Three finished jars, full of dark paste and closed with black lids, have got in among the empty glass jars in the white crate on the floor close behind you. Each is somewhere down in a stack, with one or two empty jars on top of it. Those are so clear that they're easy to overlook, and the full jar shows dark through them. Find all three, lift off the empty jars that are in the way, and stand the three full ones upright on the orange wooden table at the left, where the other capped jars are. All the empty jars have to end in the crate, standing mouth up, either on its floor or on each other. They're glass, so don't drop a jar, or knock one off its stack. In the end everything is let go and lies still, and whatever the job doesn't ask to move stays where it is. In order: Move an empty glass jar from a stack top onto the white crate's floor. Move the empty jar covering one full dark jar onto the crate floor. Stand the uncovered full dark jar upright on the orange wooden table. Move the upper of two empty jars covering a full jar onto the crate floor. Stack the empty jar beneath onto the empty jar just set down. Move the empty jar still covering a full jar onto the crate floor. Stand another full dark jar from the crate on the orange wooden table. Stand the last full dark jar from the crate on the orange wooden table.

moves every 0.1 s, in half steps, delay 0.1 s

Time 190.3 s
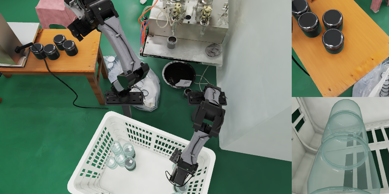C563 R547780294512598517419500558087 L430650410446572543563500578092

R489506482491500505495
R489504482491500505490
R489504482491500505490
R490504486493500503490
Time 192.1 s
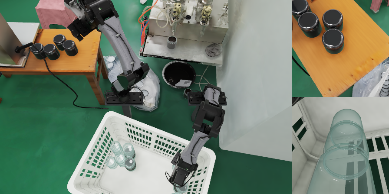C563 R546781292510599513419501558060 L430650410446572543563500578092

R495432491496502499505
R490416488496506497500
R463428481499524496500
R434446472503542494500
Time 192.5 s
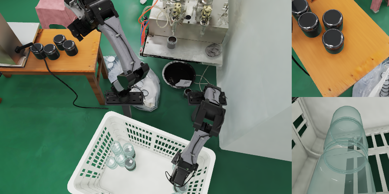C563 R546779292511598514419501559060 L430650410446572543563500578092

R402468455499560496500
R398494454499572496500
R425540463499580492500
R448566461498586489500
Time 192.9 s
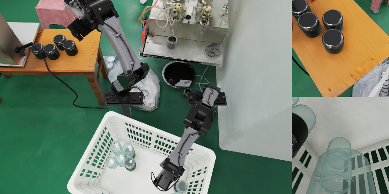C563 R528777283510599506438501579060 L430650410446572543563500578092

R476596463498594489500
R488614465497600491500
R493612468495586493500
R491600468494568497500
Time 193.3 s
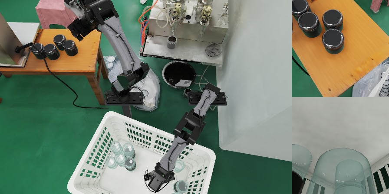C563 R525795282516599506476499597060 L430650410446572543563500578092

R483570469492544501500
R479548468489528502500
R479524470489516502500
R478512472489512502500
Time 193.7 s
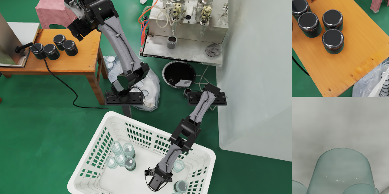C563 R526811282518598504496496600060 L430650410446572543563500578092

R482500475492508501500
R484494477492506501500
R485492479492506499500
R489494484494506499500
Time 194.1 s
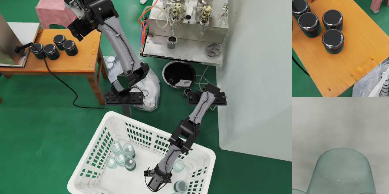C563 R525813281516599503498498600060 L430650410446572543563500578092

R489494484494506499500
R489494484494506499500
R489494484494504499500
R489492484494504499500
R492494488496504499500
R495494493
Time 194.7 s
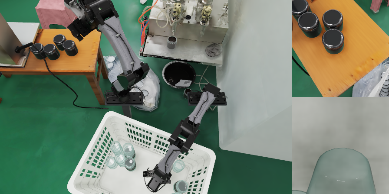C563 R524813280516599501499499600060 L430650410446572543563500578092

R499494496
R501496496
hold
hold
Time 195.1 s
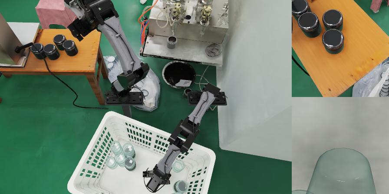C563 R524812279516599499500501600060 L430650410446572543563500578092

hold
R504498503
R504498503
R504498503
R504498503
R504498503
R504500503
R502502502
R502504502
R502506502500500500532
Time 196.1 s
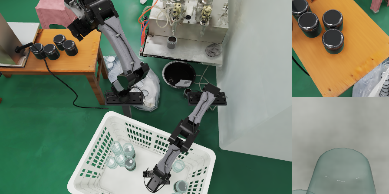C563 R524812279517599500500500600060 L430650410446572543563500578092

R502508500500500500532
R502508502500500500519
R500508500
R502510502
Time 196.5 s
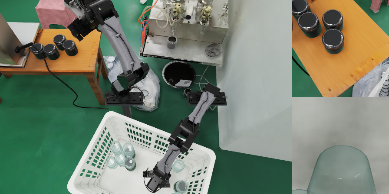C563 R524812279517599500500500600091 L430650410446572543563500578092

R502510502
R495480495
R488450488498500502500
R478428488497500506500
R466408486496500510500
R450388485490484523495
R439378491488468532495
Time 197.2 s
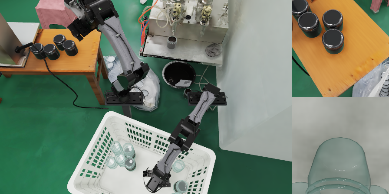C563 R524807279517598501500499600090 L430650410446572543563500578092

R445386501487442542490
R448398497483422550490
R457408493479406553490
R462408483474398554492
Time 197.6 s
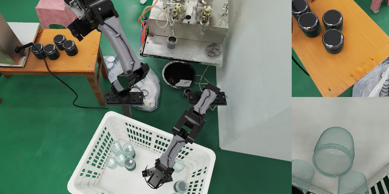C563 R522793283507600500477501597077 L430650410446572543563500578092

R475404467468392553495
R490396454463388550500
R504392440455384549500
R517392434451384546500
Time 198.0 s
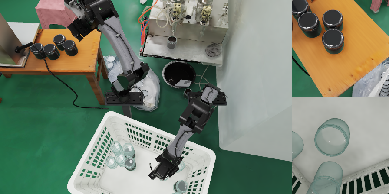C563 R524783288496600491435504576071 L430650410446572543563500578092

R524396429446388541500
R533398425441390537500
R533402425435396534500
R533402428432402529500
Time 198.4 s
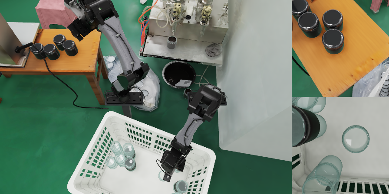C563 R531773286496596471406506534071 L430650410446572543563500578092

R532408432433412525500
R529410436433420523500
R520420443440436520500
R515428446446446519500
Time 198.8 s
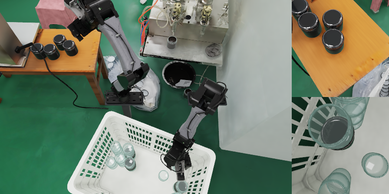C563 R539767281509587451400508495071 L430650410446572543563500578092

R513468447461462516500
R515508450472474511500
R510518455480484509500
R507522461485488507500
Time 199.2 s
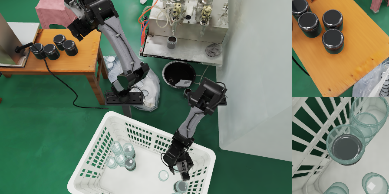C563 R541766278516581444402506480071 L430650410446572543563500578092

R501496458480488509500
R492476452476490512500
R492474454478492512500
R495478461480492511500
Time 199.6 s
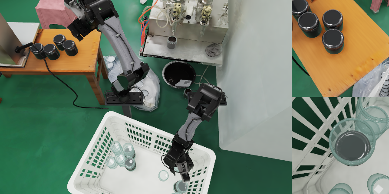C563 R543770278518581445403507479071 L430650410446572543563500578092

R494480462482492509500
R494480464482492509500
R496482467482492509500
R496488477486494508500
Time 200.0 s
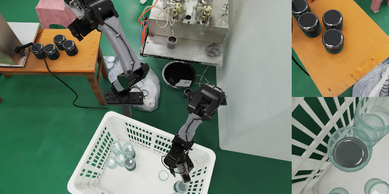C563 R542769275517580442403505477071 L430650410446572543563500578092

R496492485491496505500
R497496493495498503500
hold
hold
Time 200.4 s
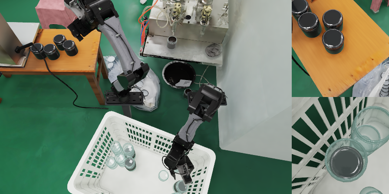C563 R542768273517577439403501475071 L430650410446572543563500578092

hold
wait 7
R501508496
R502516488
R501522480
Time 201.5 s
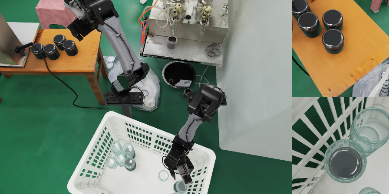C563 R542768273517577439403501474071 L430650410446572543563500578092

R499522469
R495516469
R493510472497504504500
R491502480498506502500
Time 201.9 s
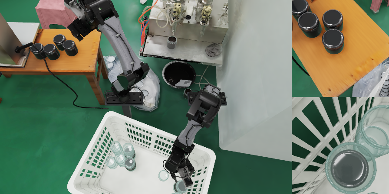C563 R544773270519578440404502472071 L430650410446572543563500578092

R488498486498506502500
R486496487498508502500
R488498488498508502500
R490498490500506502500
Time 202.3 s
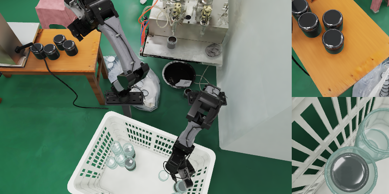C563 R544773269519577439404502472071 L430650410446572543563500578092

R490498490500506502500
R489498492
R492500497
R496502499
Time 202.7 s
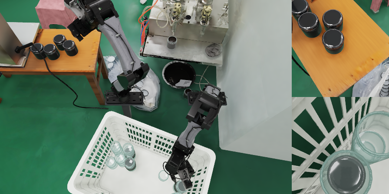C563 R543773268518577439404501474071 L430650410446572543563500578092

hold
hold
hold
hold
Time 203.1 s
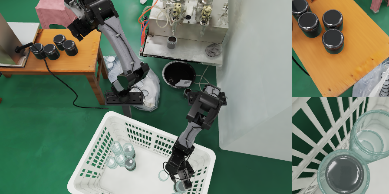C563 R543773268517577439403501475071 L430650410446572543563500578092

hold
R501506494
R502512488
R503520482
R504522478
R504522478
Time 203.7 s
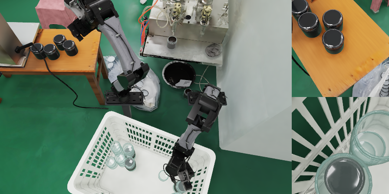C563 R543776266517578439403501474071 L430650410446572543563500578092

R504520478
R503518482
R501514484
R500510490498502500495
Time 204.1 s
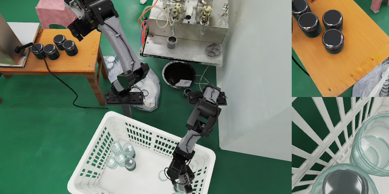C563 R544780263517578439403501474071 L430650410446572543563500578092

R497506491498502500495
R497502493
R499500494
R499500496
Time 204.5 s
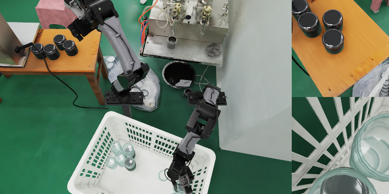C563 R544781262517577439403501475066 L430650410446572543563500578092

R501500496
R499502496500500502495
R499502496500500502495
R498502498500500500490
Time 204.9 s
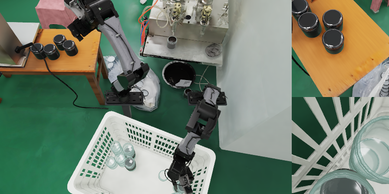C563 R544781262517577439403501475063 L430650410446572543563500578092

R500502498500500500490
R502502498500500500490
R502504500500500500495
R495476503498502502495
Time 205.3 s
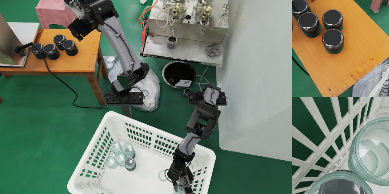C563 R544781261516577439403500475060 L430650410446572543563500578092

R489450506496502501495
R487434518495504503505
R483420529497506504500
R438410528493524507500
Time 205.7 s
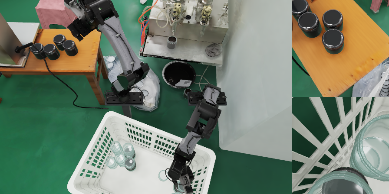C563 R545779264516578439403501475060 L430650410446572543563500578092

R390408528490542510500
R358450532497568508500
R350488535502586502500
R370500514500594502500
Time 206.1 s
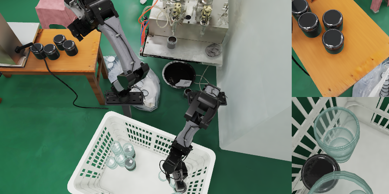C563 R532773268501578438400498496060 L430650410446572543563500578092

R385504496498598502500
R392514492498602502500
R397518495497606504500
R407522500497608506500
